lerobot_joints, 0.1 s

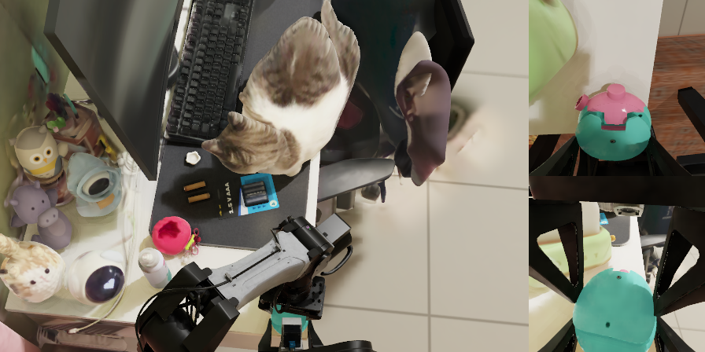R joints 91 115 33 -30 71 113, 158 -51 13, 95 -11 -30, -12 -99 0, 68. L joints -54 116 82 -66 7 -37, 179 -53 41, -19 6 -98, -29 -96 0, 64. Camera -115 27 1219, 43 -5 -90, -11 -99 0
{"right_j1.pos": 90.6, "right_j2.pos": 115.5, "right_j3.pos": 33.3, "right_j4.pos": -29.5, "right_j5.pos": 71.2, "right_j6.pos": 112.5, "right_grip.pos": 72, "left_j1.pos": -54.1, "left_j2.pos": 116.0, "left_j3.pos": 82.3, "left_j4.pos": -65.6, "left_j5.pos": 6.8, "left_j6.pos": -37.0, "left_grip.pos": 68}

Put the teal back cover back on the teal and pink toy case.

{"right_j1.pos": 90.6, "right_j2.pos": 115.5, "right_j3.pos": 33.3, "right_j4.pos": -29.5, "right_j5.pos": 71.2, "right_j6.pos": 112.5, "right_grip.pos": 66, "left_j1.pos": -54.1, "left_j2.pos": 116.7, "left_j3.pos": 82.8, "left_j4.pos": -66.2, "left_j5.pos": 7.3, "left_j6.pos": -36.7, "left_grip.pos": 65}
